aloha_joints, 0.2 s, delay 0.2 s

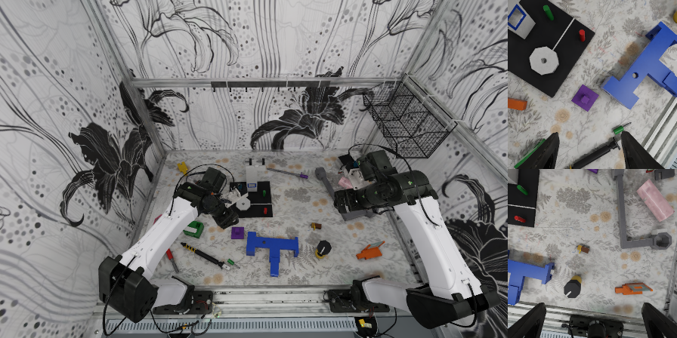R joints 13 72 91 -88 2 5, 232 -256 289, 38 5 -93, 14 -99 0, 95. L joints -25 76 70 -65 17 27, 242 142 192, 19 -38 -91, -83 -55 6, 59. Camera -129 58 895, 64 0 -77, -1 -100 -1
[-0.442, 1.332, 1.226, -1.129, 0.300, 0.478, 0.62, 0.233, 1.259, 1.595, -1.533, 0.032, 0.091, 1.00]

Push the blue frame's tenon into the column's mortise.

[-0.526, 1.385, 1.058, -0.899, 0.466, 0.734, 0.62, 0.233, 1.259, 1.595, -1.533, 0.032, 0.091, 1.00]
